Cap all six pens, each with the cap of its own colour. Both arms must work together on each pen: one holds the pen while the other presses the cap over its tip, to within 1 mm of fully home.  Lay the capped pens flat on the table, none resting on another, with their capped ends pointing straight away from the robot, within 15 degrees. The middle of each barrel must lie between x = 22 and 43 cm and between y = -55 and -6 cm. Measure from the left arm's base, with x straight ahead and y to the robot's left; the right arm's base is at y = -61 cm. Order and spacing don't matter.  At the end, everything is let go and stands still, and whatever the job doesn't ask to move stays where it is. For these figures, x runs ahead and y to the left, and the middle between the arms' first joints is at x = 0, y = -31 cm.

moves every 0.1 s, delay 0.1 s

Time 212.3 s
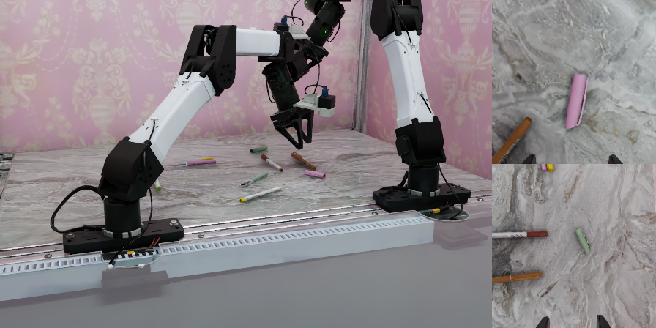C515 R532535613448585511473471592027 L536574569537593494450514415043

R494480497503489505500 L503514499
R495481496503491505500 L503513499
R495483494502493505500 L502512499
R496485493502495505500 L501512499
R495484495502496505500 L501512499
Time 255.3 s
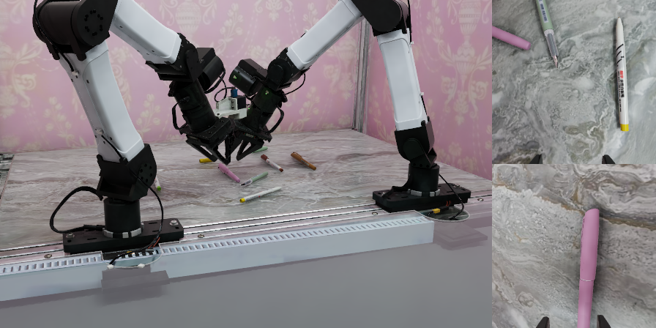C515 R493581570450583523582538543028 L489573528533588535571501429035

R481477515508478502500 L544503492498498499500
R483482516508475500500 L540508496
R484483518509472500500 L535511501500497498500
R484481520510470500500 L524511504500498498500
R484481520510469500500 L516509504
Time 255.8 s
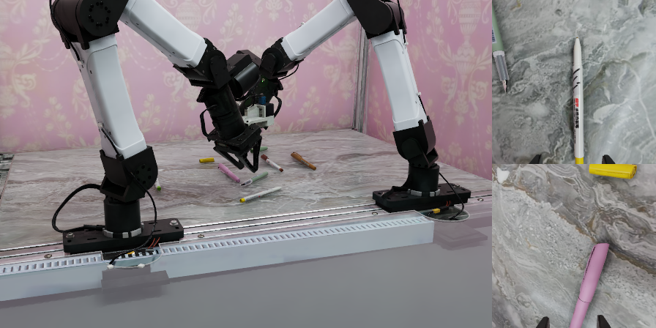C515 R491577577450585514571531563028 L502577525531589534572501430035

R484482520511468501500 L510504503
R485484519511468501500 L508503500
R486487518511467501500 L506503497
R486487518511467501500 L505504496498503500500
R486488518511467502500 L505505495498503501500
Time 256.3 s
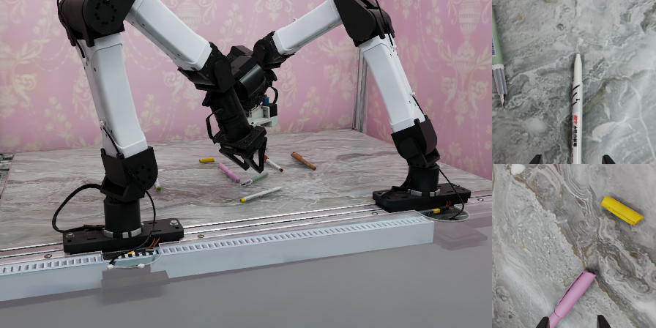C515 R488575584451587504547522585028 L504578527533587536574501432035

R488488518512468503500 L505505495498503501500
R489489518512468503500 L504505495498503501500
R489490518512468504500 L504505494497503501500
R487491519512467505500 L504505494497503501500
R488493519511467505500 L504506494497503501500
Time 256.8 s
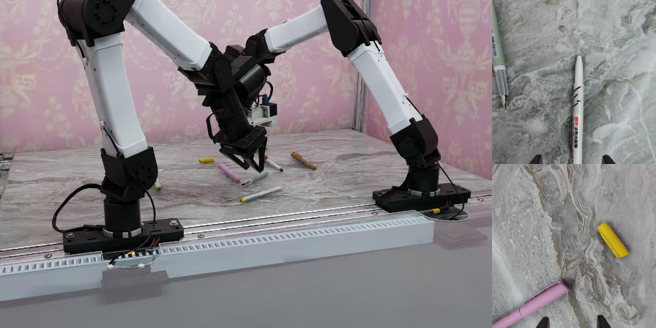C515 R486575592454589496515512598028 L504577527533587537574501433035

R489494519511468505500 L504506494497504501500
R490494518511468506500 L504505494497504501500
R491495516511468506500 L504506494497504501500
R491495515510469507500 L504505494497504501500
R491495510507476507500 L504505494497504501500
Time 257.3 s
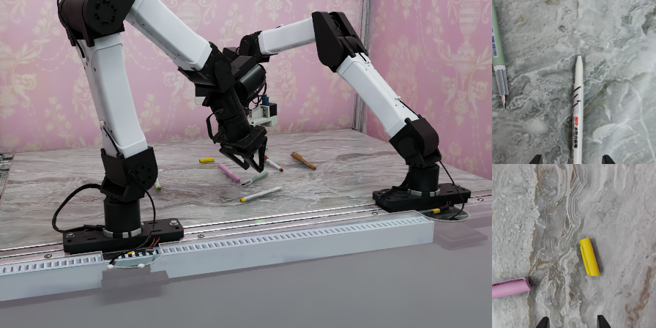C515 R484576600455589490480501598028 L504577527533587537574501433035

R492498505505482506500 L504506494497504501500
R492500501503487505500 L504506494497504501500
R489500502503490506500 L504506494497504501500
R488501504503492506500 L504506494497504501500
R488498504502494506500 L504505494498504501500
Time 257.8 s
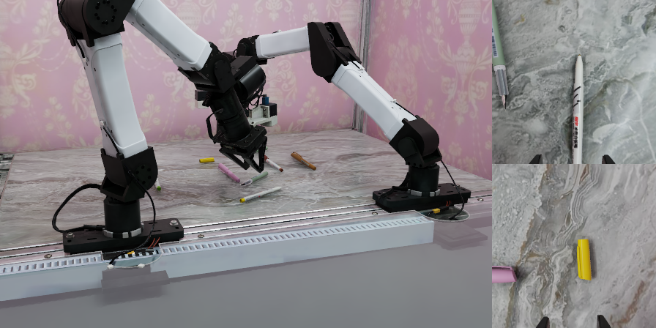C515 R484578601457589485463498593028 L504578527532587537574501433035

R487498504502495507500 L505504494498504501500
R487498503502496507500 L504502495498503500500
R488497503502497507500 L504502495499503500500
R489497503502497506500 L503501496499503500500
R490497502501498506500 L503501496499503500500
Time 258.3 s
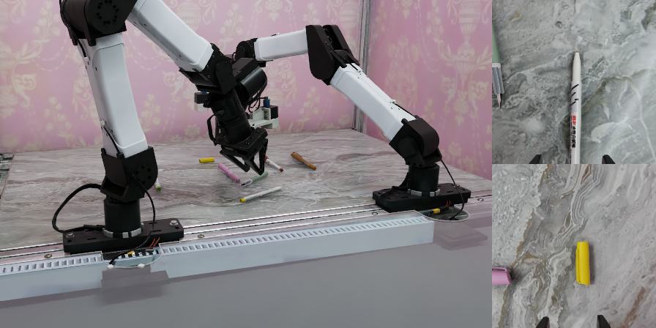C515 R483580602457589485461497592028 L505579527532588536574501433035

R490496502501498506500 L503501496
R490496502501498506500 L503501496
R490496502501498506500 L503501496
R490496502501498506500 L503501496
R490496502501498506500 L503501496
R490496502501498506500 L503501497
R490496502501498506500 L502501498
R492497501501498505500
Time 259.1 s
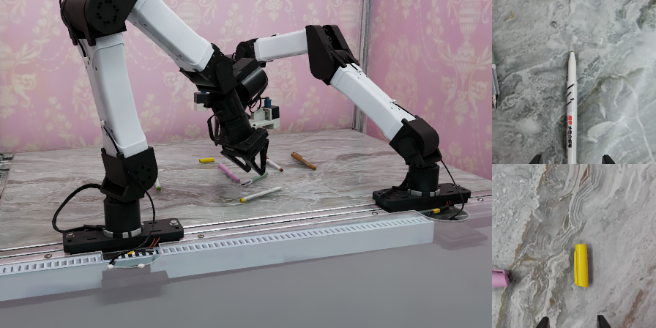C515 R483579602455588485460496592028 L505579526533588535573500431035

R494498501501498503500
R497499500
R498498501
R498498501
R498498501
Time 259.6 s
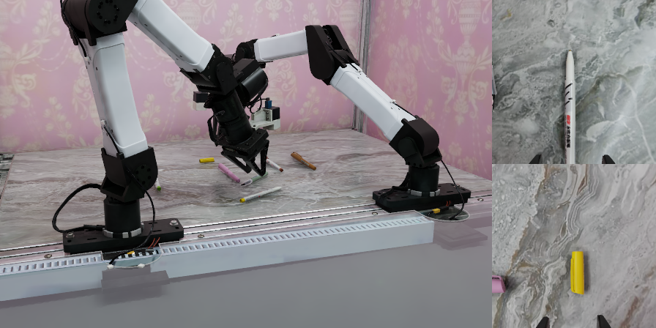C515 R481579602453587485459494591028 L505579526533588534572500431035

R498498501
R498498501
R498498501
R498498501
R498498501
R498498501
R498498501
R498498502
R499498502
R499498501
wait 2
R496506500500500500511 L501507502
R493513500500500500511 L503514505
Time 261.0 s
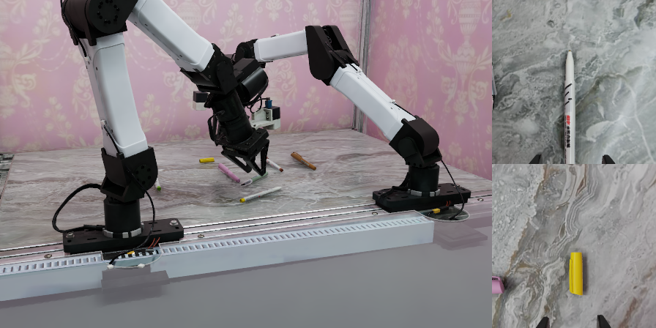C515 R481579602453587485459494591030 L505579526533588534572500431035

R490522500500500500506 L505523508
R488526499 L506525510
R489522498 L505522509
R490519496 L503520507
R493518496 L502517506
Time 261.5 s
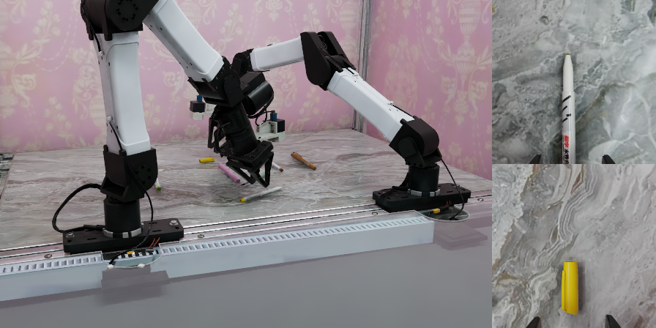C515 R478586603453587485458493590038 L508586528532589533572501430035

R495517496 L501515505
R496517496 L499513503
R497517496 L499512503
R497516496 L498512502
R498516496 L497514501
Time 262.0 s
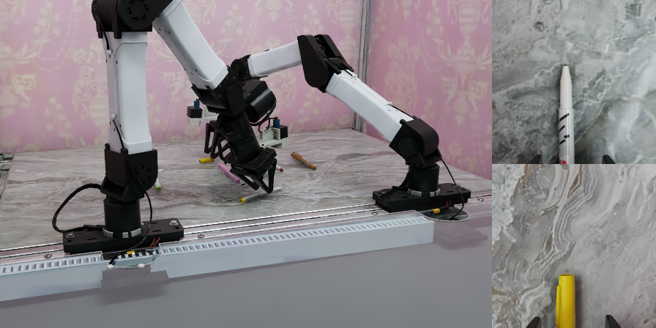C515 R476590603452586485458492590038 L510590530533588534571501430035

R499517495 L496514500
R500516495 L495512500
R500513495 L495509499
R500510496 L495507499
R500508496 L494507498
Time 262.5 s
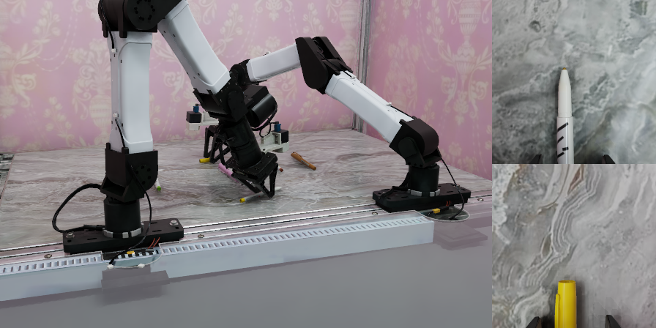C515 R476592603452586485458492590038 L511592530533588534571500430035

R501508496 L494507498
R501508495 L493507498
R501508495 L493507498
R501508495 L493507498
R501508495 L493507498
R501508495 L493507498
R501508495 L494507498
R501508496 L493507497
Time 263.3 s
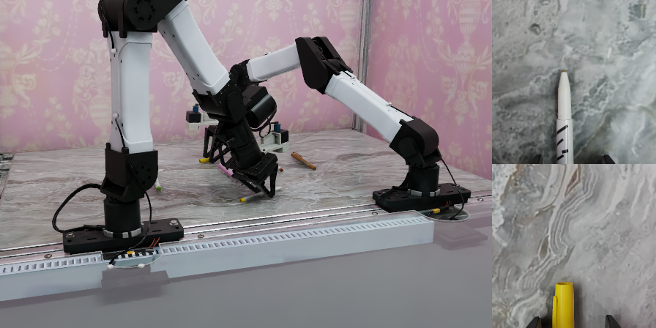C515 R475592603451586486459492591038 L511593530535587535571500430035

R502508496 L493506497498500502500
R502508496 L493507496497500502500
R502508496 L493507496497500502500
R502508496 L493507496497500503500
R502508496 L493507496497499503500
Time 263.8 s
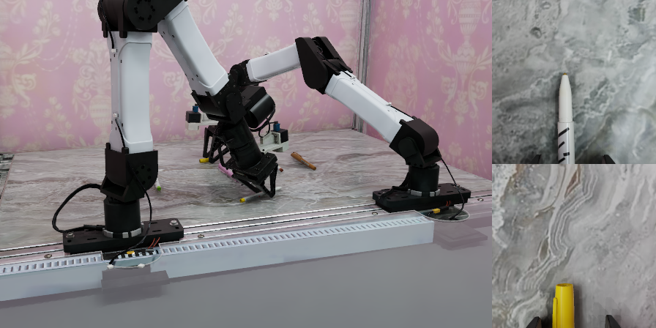C515 R475592603451586486459492591038 L511592531536586536571500429035

R502508496 L493507496497499503500
R503508496 L493507496497499503500
R503508496 L493507496497499503500
R503508496 L493507496497499503500
R503508496 L493507495497499503500
R503508496 L493506496497499503500
R503508496499499497462 L493506495497499503464
R503508496499499497462 L493506495497499503464
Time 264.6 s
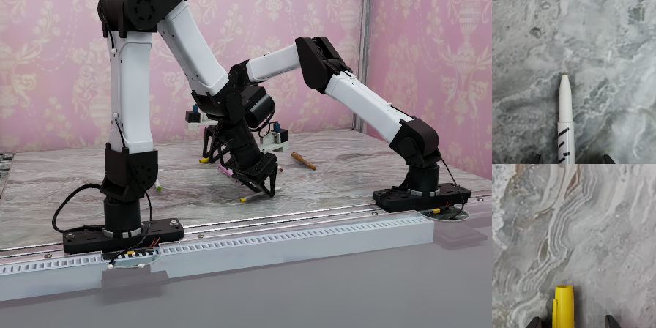C515 R475593603451586485459492591028 L511592531535586536571500429025

R503507497500500498483 L494506494497500502485
R504507498500500498490 L495507494497500502492
R504507498500500498490 L495507494497500502492
R505507498500500497490 L495507494497500502492
R505507498500500496490 L495506494497500502492
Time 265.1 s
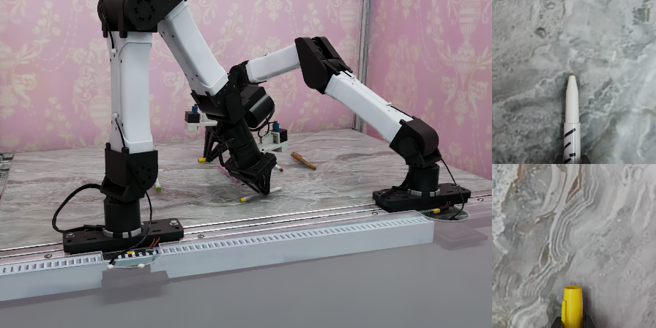C515 R474593602450585485459492591012 L510592531535586536571500430008

R506507498500500496490 L495506494497500503492
R508500498500500496490 L495506494497500503492
R511492499500500496490 L495507494497500503492
R516478499499500496490 L495506494497500502492
R520464500500500496490 L495506494497500502492
R519463501500500497490 L495507494497500503492
R520454502504499500490 L493499492497500503492
R522444506509498504490 L491491491497500503492
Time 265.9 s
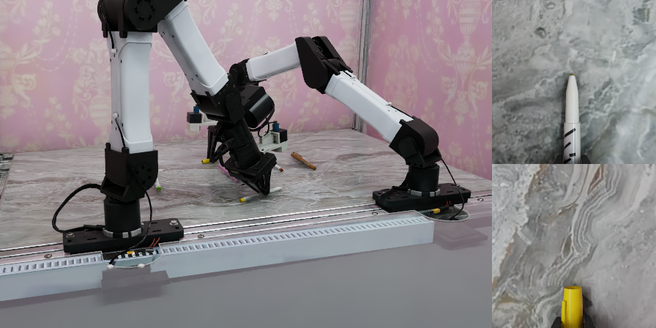C515 R478592600455587481458498591012 L510592531535586536571500430008

R531441506516495508490 L488477487497500503492
R536443507522492512490 L486464486
R526454511521492512490 L492464491
R523460515525491515490 L496461501500500496492
R524465515527489517490 L497462509498500495492
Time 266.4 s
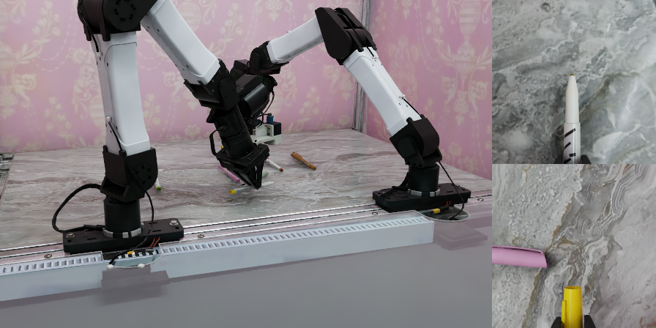C515 R491581596451586486452488587012 L505586527532589532571500430008

R532471507527488517490 L495463522495500491492
R529465511528488519490 L497462533493501486492
R516463515526489519490 L500469530494503486492
R515466513525489520490 L502476529491505485492
R519471509525488520490 L503481528489506485492
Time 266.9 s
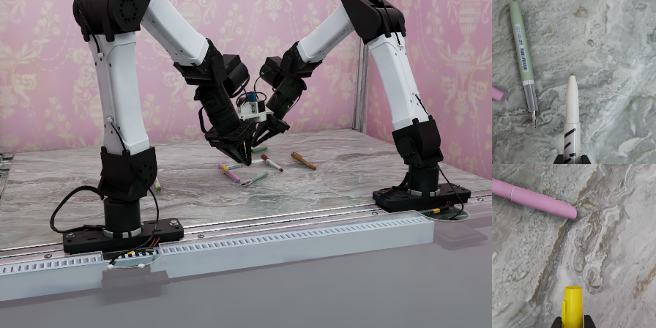C515 R505579594442581497446464576012 L500577538539588527575487435008

R518475506521489517490 L505481525491506486492
R520475508522489518490 L503480529492505484492
R519475508524488520490 L504480530491506483492
R517477505521489518490 L505482525492505484492
R504477499519491516490 L502485529492504484492
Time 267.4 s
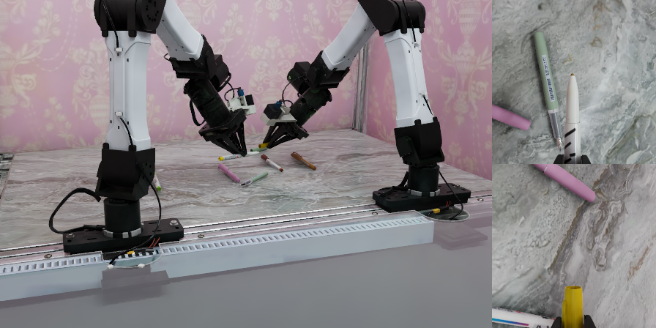C515 R516581592430571503446444563012 L498575551551585514571467438008

R490474495517492514490 L503486525491505483492
R486475492515493512490 L504486525492505484492
R486474495512495509490 L502488523493504485492
R487475501510497507490 L504488516493504487492
R490476502508499506490 L506487515494504487492
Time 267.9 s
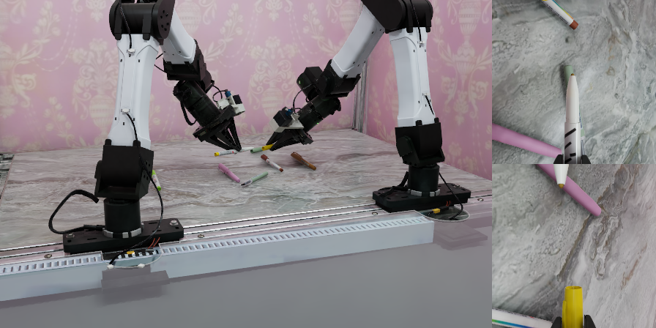C515 R516580588423564504448433553012 L495576563563578504566450444008

R492479502507500505490 L505488513495503489492
R494480502506500505490 L504488509496502490492
R495481503506501504490 L504488507497502491492
R496481504505501504490 L505487505498502492492
R497481505505501504490 L505487506499502493492
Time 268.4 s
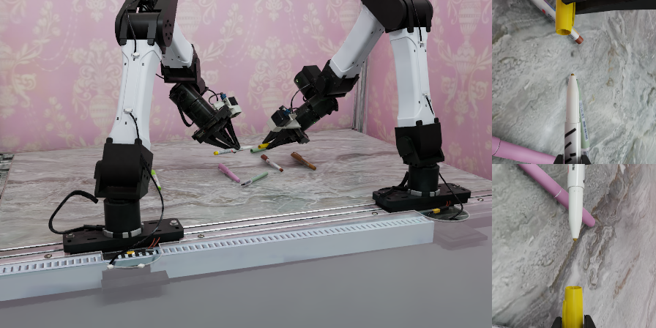C515 R514579587422562504448431551012 L495577568569573499561441447008

R498482506505502504490 L505488506499502493492
R498482506505502504490 L504489508499502492492
R498482506505501503490 L503490508498502492492
R498481506505501503490 L504489506499501493492
R498481506506501503490 L505488502499501494492
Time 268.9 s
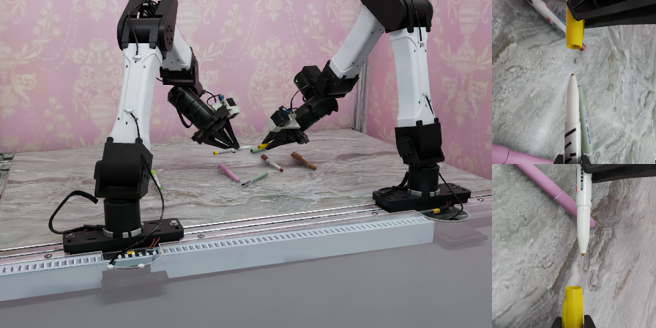C515 R514579587422562504448431551012 L494578571571570497559438449008

R498481506506501503490 L506486500500502495492
R498481506506501503490 L506486501501502495492
R498481507506501503490 L506487501501502495492
R498482506505501503490 L506488501501501495492
R498484506505501503490 L506488501501501496492
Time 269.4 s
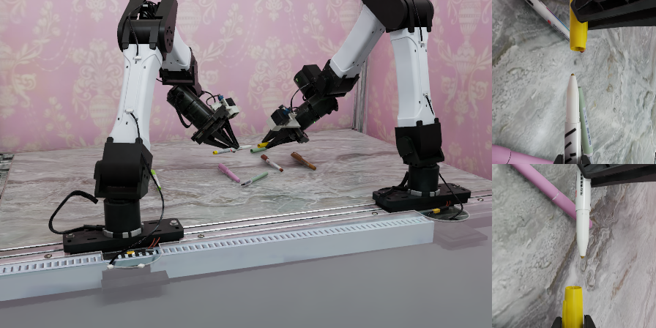C515 R513578587421561505449430550012 L494577571572570496558437448008

R499488506504501502490 L506488501501501496492
R499489505504501502490 L506488500500501496492
R499489505504501502490 L506488500500501496492
R499489505504501502490 L505488500500501496492
R499489505504501502490 L506488501500501496492
R499489505504501502490 L506488501501501496492
R499490505503501502490 L506488501501501496492
R499494504 L506488501501501496492
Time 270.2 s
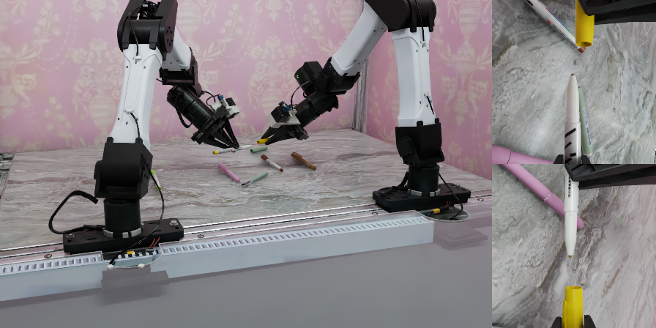C515 R513576587420560506450428548012 L494577571572569496558437448008

R500498503 L506488501500501496492
R500499502 L505488501500501496492
R500499502 L506488501500501496492
R500499502 L506489501501501496492
R500499502 L506489501501501496492
R500499502 L506489501501501496492
R500499502 L505489500500501496492
R500499502 L505489500500501496492
R500499502 L506489500500501496492
R500499502 L506489500500501496492
R499500499 L506490500500501495492
R498502497499500499490 L506491500500501495492
R498502495 L506491499500501495492
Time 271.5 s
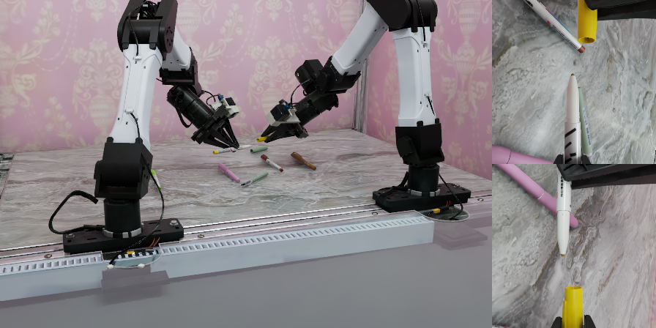C515 R513575588420560508451428548012 L494577571572569496558437448008

R498503493499499498490 L506492499500501495492
R499503494 L506492499500501495492
R500503495 L505493499500501495492
R501503496 L505493499500501495492
R501502496 L505493499500501495492
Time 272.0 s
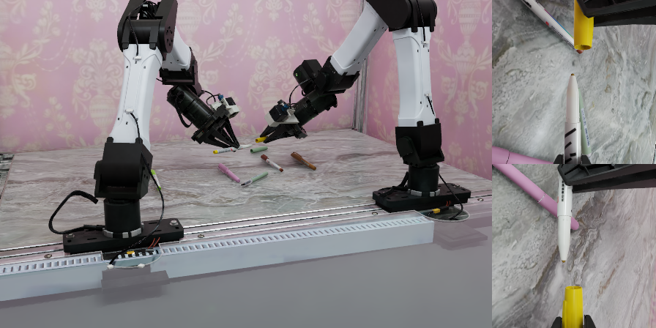C515 R512575587420560508450428548012 L494577571572569496558437448008

R501502495 L505493499500501495492
R500502495 L505493499500501495492
R500503495 L505493499500501496492
R501503495 L505493499500501496492
R501503496 L504494499500501496492
R501503496 L504495499500501497492
R501503496 L503495499500501497492
R501503496 L503495499500501497492
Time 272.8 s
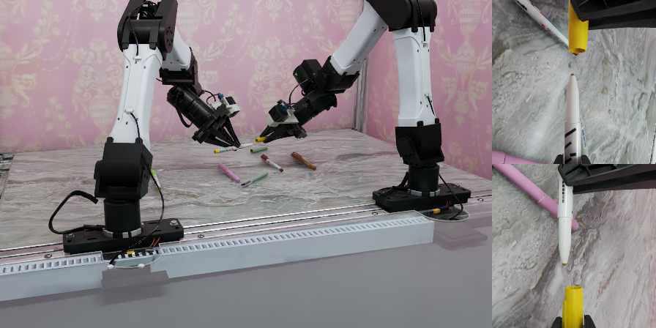C515 R512575587421560508450428548012 L495576571574568496556436448008

R501503496 L503495499500501497492
R501503496 L503495499
R501502496 L503495499
R501502497 L503495499
R501501498 L502496499
L502497499
L501498500
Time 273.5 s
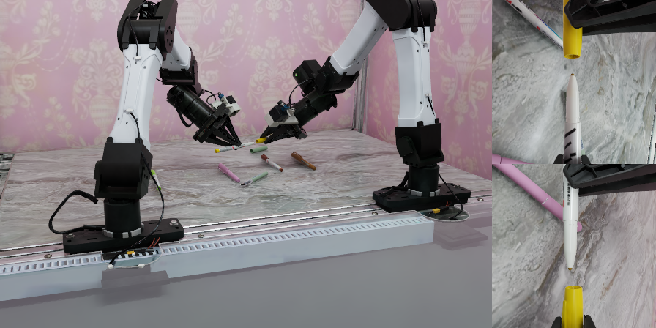C515 R512576587421561507449429549012 L495576571575566496555435448008

hold
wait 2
R499501498504497499490 L500499500499499500492
R498501497508493499490 L500499500498498500492
R497501496508494499490
R496501495506496499490
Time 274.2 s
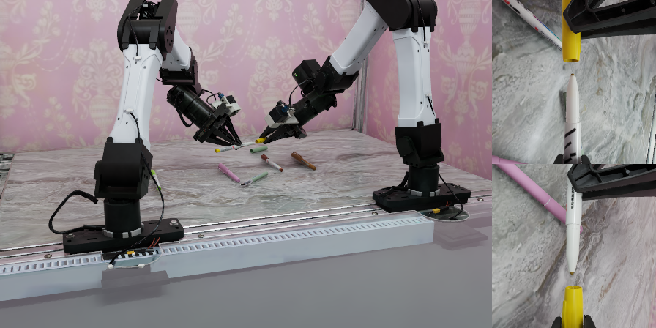C515 R512576586421561506448428545012 L496576571575566496555434448008

R495502495503498499490
R494501495
R493501493500500500490
R492502492
R490501490496502501490 L500499502502501500492
